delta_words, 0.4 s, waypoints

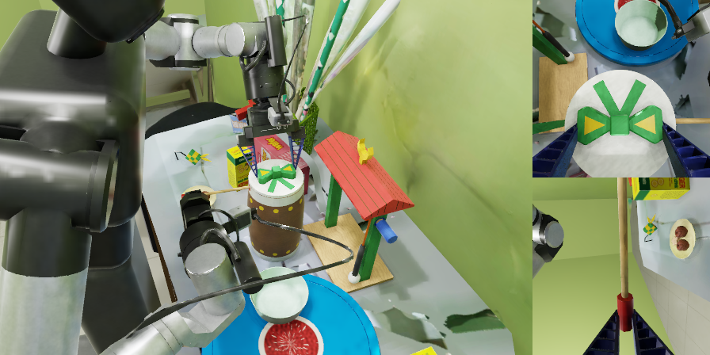R -166 639 650, -24 21 95, 4 98 -20, 15. L 21 609 706, 14 82 -56, -97 -1 -25, 84. Camera 851, 0 67 75, 100 0 0

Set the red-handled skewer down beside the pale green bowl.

R left 19 down 1 near 5 tipaway 0 close 15 L right 0 close 14
